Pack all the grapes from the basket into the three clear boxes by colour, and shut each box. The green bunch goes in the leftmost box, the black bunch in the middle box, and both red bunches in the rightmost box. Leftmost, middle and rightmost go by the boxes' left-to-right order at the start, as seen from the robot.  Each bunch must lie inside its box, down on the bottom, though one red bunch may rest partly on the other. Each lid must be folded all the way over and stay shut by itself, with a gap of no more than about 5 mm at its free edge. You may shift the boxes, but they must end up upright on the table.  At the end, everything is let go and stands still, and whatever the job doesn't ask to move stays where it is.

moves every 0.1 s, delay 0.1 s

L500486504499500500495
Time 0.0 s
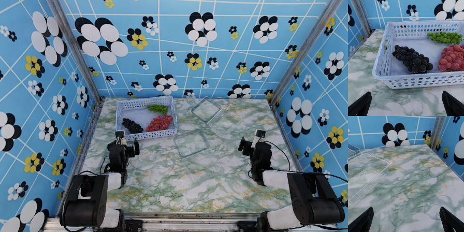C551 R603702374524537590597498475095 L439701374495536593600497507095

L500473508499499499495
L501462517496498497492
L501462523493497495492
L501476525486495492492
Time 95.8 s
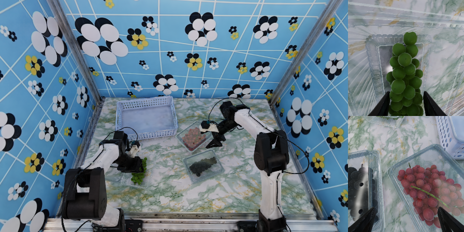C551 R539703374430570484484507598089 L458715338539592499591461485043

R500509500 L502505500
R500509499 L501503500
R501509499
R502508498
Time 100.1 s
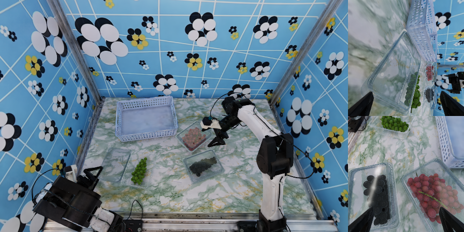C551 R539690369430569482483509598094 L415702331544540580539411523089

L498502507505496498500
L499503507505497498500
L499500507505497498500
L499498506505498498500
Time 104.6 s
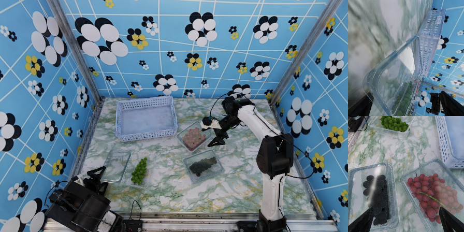C551 R539690369430569482483508598094 L420709332535536586503407538089

L497479499505507512500
L496479499506507513500
L498480499506507513500
L499479498506507513500
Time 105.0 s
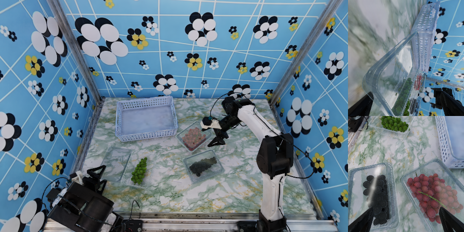C551 R539690369430569482483508598094 L421705332538536585513407534089

L496479499507507515500
L493479500507507516500
L494484500506504512500
L495489499504502509500
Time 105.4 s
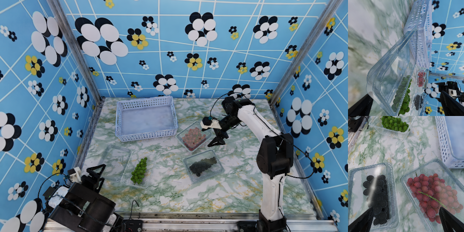C551 R539690369430569482483508598094 L420700332540536584526407527089

L497493499503501506500
L496494499502500505500
L496494500502500504500
L496494500501500504500
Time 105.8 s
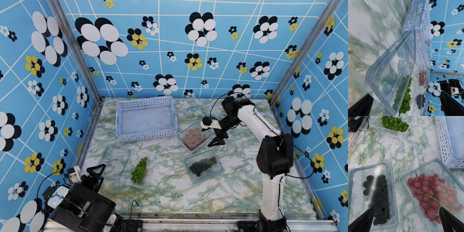C551 R539690369430569482483508598094 L420699332540536585529408525089

L496495500501500503500
L496496500
L498499500
hold
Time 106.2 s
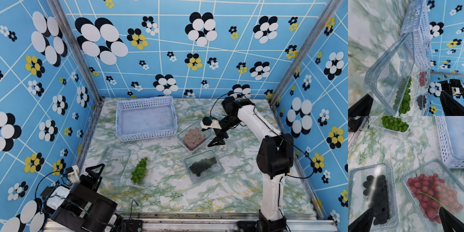C551 R539690369430569482483508598094 L419698332539536585531408524089

hold
hold
L498509499503503506500
L497518499505507513500
L494519504507507515500
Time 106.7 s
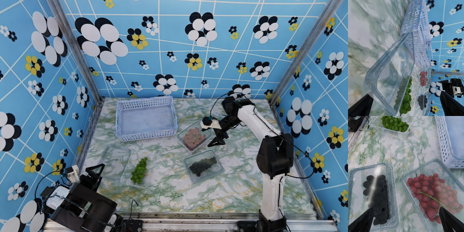C551 R539690369430569482483508598094 L419698332539536585534409523089

L494516509508507515500
L495512517508508518500
L497511523509510519500
L499509527507509517500
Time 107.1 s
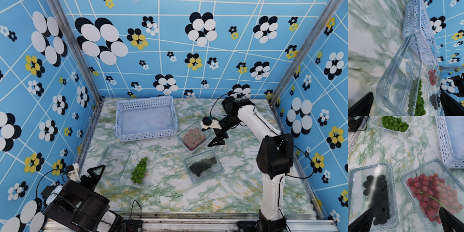C551 R539690369430569482483508598094 L417702336540536584552415511089

L498508527505505513500
L502507526502503507500
L505507525501502504500
L507505515497501499500
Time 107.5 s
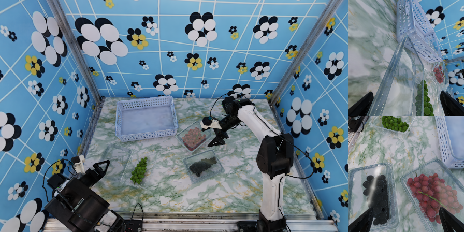C551 R539690369430569482483508598094 L419703342544535583559419503089

L509504505495500494500
L508500498494498494500
L508496496495499495500
L506489497496499497500
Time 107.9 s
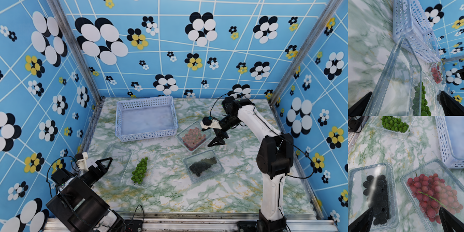C551 R539690369430569482483508598094 L422703345546535582556417503089

L503485498497500498500
L501482500
L501481500
L504482499
